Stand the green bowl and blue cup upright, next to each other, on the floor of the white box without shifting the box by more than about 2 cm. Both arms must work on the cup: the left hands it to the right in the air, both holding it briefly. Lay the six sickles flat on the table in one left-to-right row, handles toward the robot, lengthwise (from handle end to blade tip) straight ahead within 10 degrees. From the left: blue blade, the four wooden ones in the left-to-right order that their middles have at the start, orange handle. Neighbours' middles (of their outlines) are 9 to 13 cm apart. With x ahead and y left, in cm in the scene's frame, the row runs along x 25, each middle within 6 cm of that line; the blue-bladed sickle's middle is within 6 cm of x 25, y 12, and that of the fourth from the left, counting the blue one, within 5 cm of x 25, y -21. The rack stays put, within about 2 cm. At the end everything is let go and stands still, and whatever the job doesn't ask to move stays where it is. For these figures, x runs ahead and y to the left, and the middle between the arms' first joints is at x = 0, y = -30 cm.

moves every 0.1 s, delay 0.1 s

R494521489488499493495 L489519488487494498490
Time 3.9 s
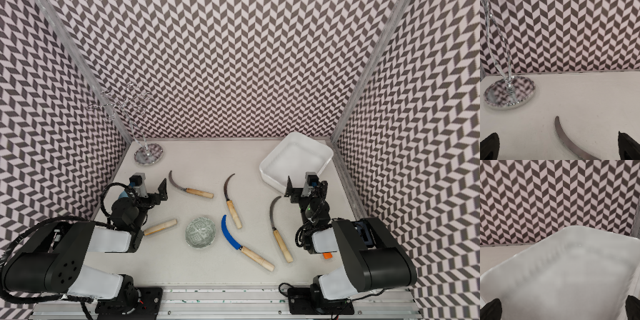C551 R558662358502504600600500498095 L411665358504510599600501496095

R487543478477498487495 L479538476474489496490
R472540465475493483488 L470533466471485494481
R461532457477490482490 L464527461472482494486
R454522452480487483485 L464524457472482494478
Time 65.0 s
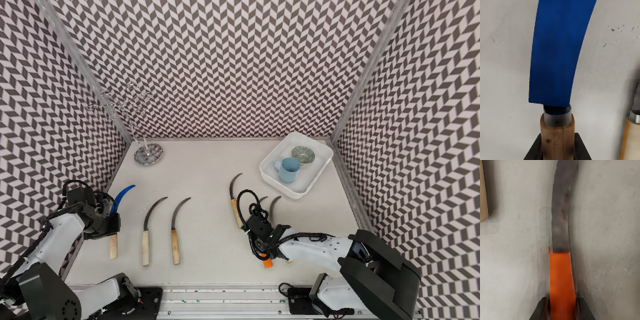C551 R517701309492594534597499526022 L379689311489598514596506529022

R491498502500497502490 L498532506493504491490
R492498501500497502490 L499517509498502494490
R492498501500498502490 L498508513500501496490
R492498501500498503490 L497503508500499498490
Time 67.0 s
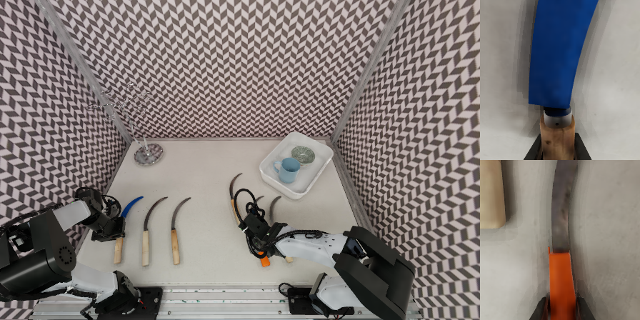C551 R515701309490594533596500528022 L378701311500600500596500528022

R500498501
R500498502
R500499502
R500499502
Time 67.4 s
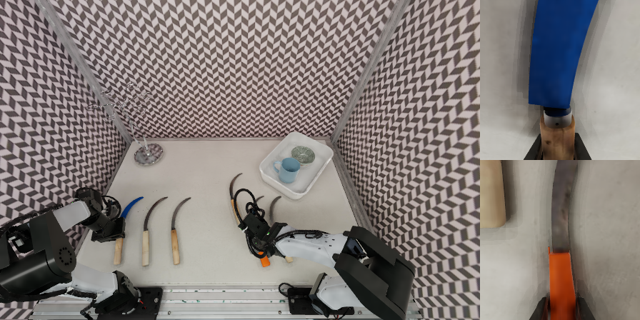C551 R515700309490594533596500528022 L379701311500600500596500528022

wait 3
R500499501501500501525 L500500502501501500525
R500499501501500501525 L500500502501500500525
R500499501501500500521 L500500502500500500521
R502502500
R503503499
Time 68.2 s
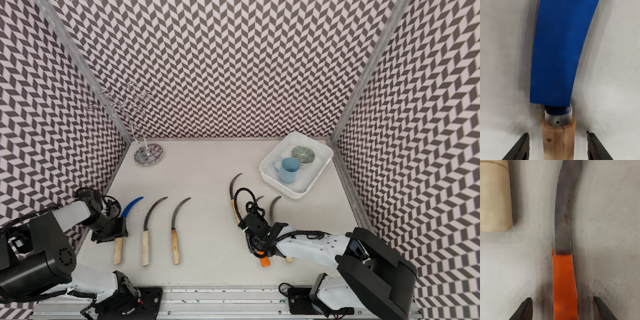C551 R514699310489593534596501528046 L379701311500600500596500528046

R503503499
R514497483496493497500 L500489500505495503500
R526491467493486494500 L500477498510490506500
R536474464493482497500 L508466498514486509500
R541464466493481498500 L516463498515484511500
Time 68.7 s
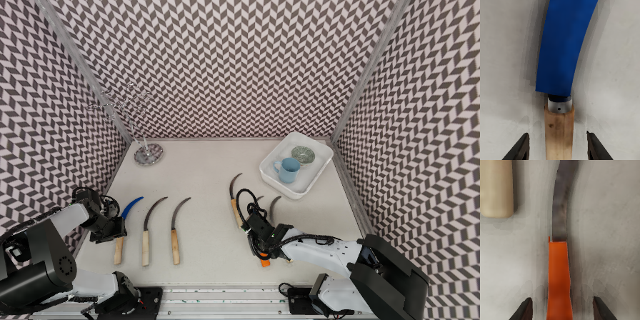C551 R518694305486593533593501537046 L378694311494599510594502534046

R547461479492488497507 L537473505511487507500
R550464487490494494507 L554484510508490503500
R540470499493500494500 L565492516506491499500
R528475506497503497500 L568493519507490498500
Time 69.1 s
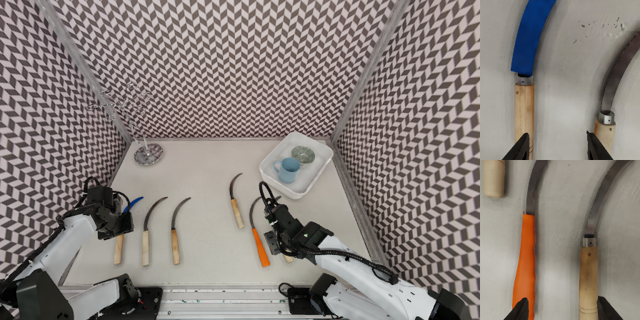C551 R533679307486593534593500537052 L396686316488597522594503534046

R515488501 L569491522508489497500
R506496496 L569488527510489497500
R501500494497498500500 L570486530510490497505
R499500494498498501500 L571485531510491496505
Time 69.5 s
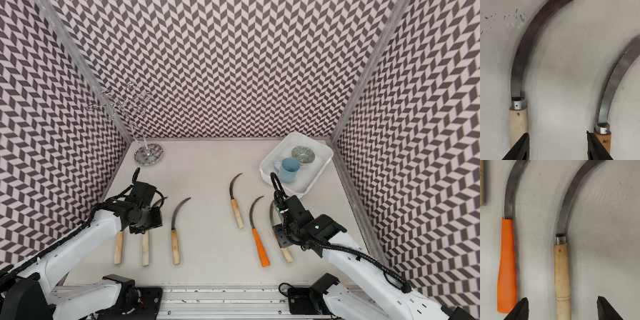C551 R537676308489593534593498536052 L421684322492596527595499532048

R498499495 L572486530510492497500
R497499496 L572486530509493497500
R498500496 L571488527508495498500
R498500498 L570489526507495498500
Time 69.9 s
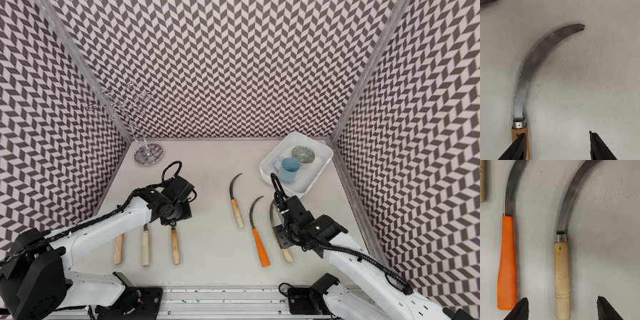C551 R536676307488593533593499537052 L448681330496594533595493530051

L569490523507496499500
L570491523506497500500
L567492522506498500500
L565493522506498499500
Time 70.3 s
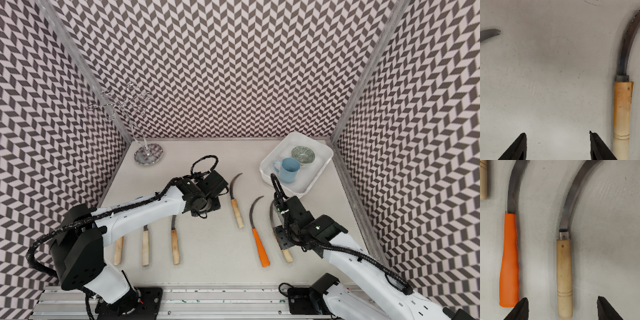C551 R536676307487594533593500537052 L474677337500592539595488528051

L555494518505500498500
L547496515504502497500
L525499509503501498500
L510502506
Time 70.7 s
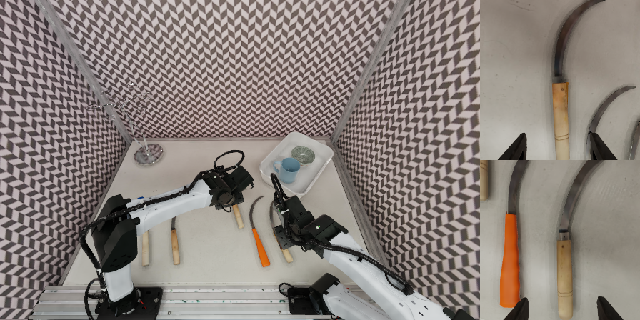C551 R536676307487594533593500537052 L491675342506590543595482524051

L502504503
L501504502
L501504503
L501504503
L501504502
L501502503
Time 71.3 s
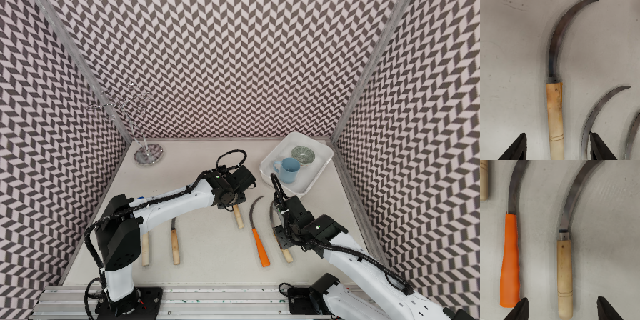C551 R536676307487594533593500537052 L491676342505590543595483525051

L501499502
L502498502
L502498501
L502498501
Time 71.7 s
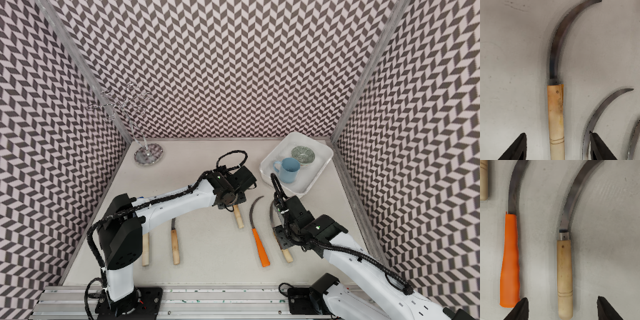C551 R536676307487594533593500537052 L491676343505590544595483525051

L501500500
hold
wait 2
L498516500496499504500
L497531501493497508500
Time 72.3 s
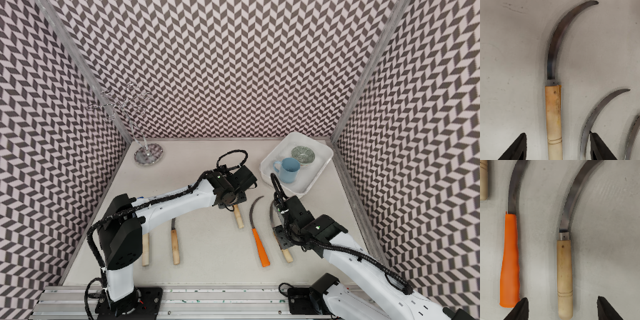C551 R536676307487594533593500537052 L491676343505590544595483525051

L498546504491496511500
L498553506490496512500
L496545504492497510500
L495535503494497508500
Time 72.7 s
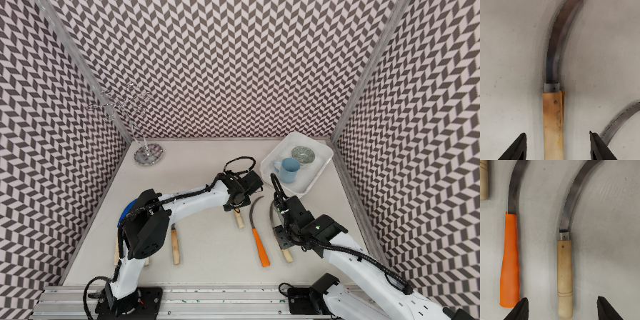C551 R536676307487594533593500537052 L494693345494593536596495528051

L494522501495498506500
L494515502497498504500
L495511503498499503500
L496509504
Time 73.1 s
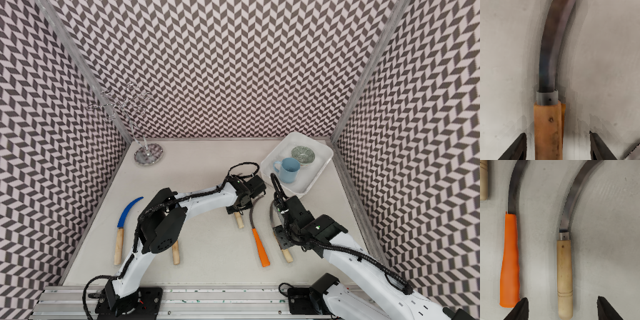C551 R536676307487594533593500537052 L494699345491594533596499529051

L497506504
L496503504
L494501502
L493500502
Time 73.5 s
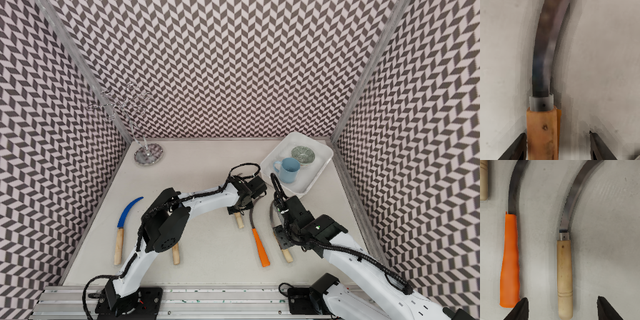C551 R536676307487594533593500537052 L495701345490594533596500529051

L493501501
L493501501
L494501501
L495501500
L497501499
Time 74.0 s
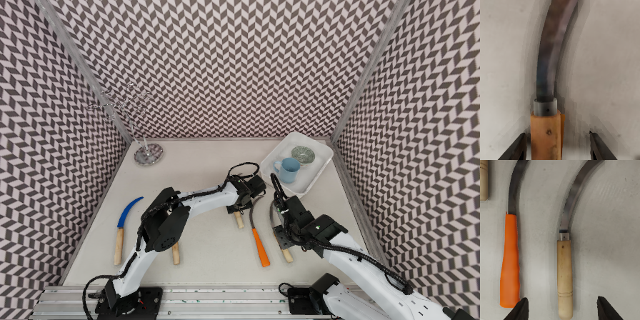C551 R536676307487594533593500537052 L493701346489594532595500530051

hold
hold
hold
hold
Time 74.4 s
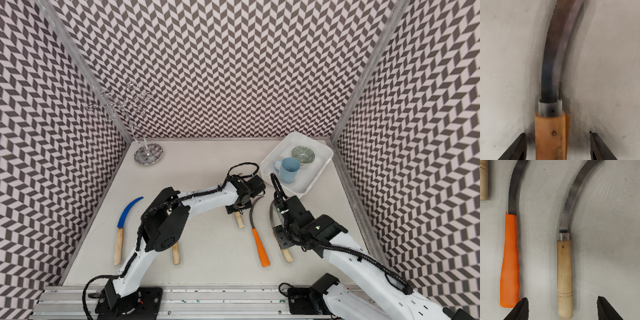C551 R536676307487594533593500537052 L493701346489594532595501530051

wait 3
L501499500500501499460
L501499500500501499460
L501499500500501499469
L501500500500501499477
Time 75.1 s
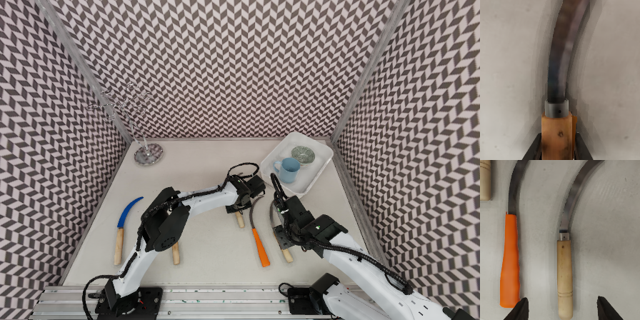C551 R536676307487594533593500537052 L493701346488594532595502530024

L501499500500500499477
L501499500500500499477
R490501518511501507500 L509483506506500492490
R480503536523501514500 L517466511512499484490
R486526528522501513500 L503459497513498482490
